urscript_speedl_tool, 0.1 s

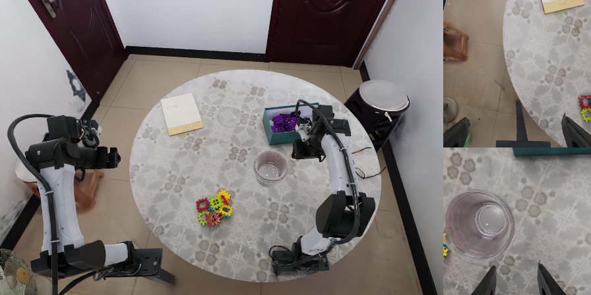R 281 762 476, -13 96 25, 99 10 14, 40. L -397 661 401, 1 88 47, 100 -3 4, 92. Camera 980, -1 83 56, 100 2 0

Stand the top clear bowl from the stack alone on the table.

speedl(in_tool([0.023, -0.010, 0.048, 0.03, -0.04, -0.03]), a=5) # right
rq_move(145) # right
speedl(in_tool([0.000, 0.000, 0.000, 0.00, 0.00, 0.00]), a=5) # left
rq_move(0) # left
